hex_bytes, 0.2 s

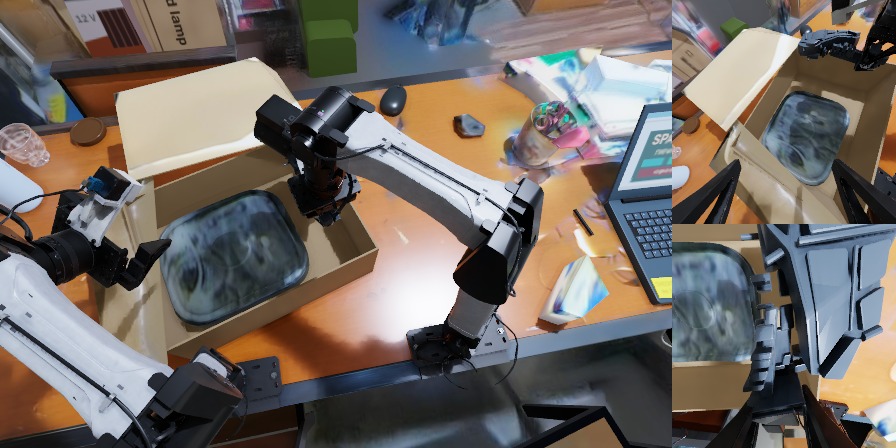R -21 579 311, -3 99 11, 91 -2 42, 41. L -292 493 229, 30 69 66, 81 19 -56, 93. Camera 783, 0 90 43, 100 0 0

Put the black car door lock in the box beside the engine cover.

80B7B18018147F978EFFF800800800800800800001
